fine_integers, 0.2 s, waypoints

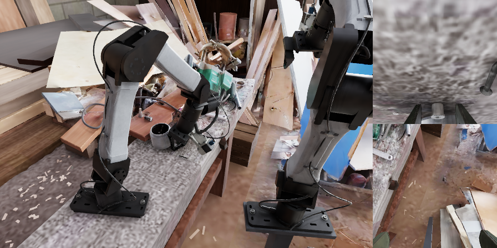R 270 -269 316, 48 0 -88, 1 -100 1, 92. L 257 87 16, 11 33 -94, -94 34 1, 36. Camera -402 -12 545, 83 8 -55, 10 -99 0
27016,-26929,31578,30393,262,7687,9220,25660,8673,1606,-16289,23334,3035,3605

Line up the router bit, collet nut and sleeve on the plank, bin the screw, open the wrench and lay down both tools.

27030,-26924,31603,30389,265,7706,9220,25921,9112,1682,-16274,23362,3087,3570
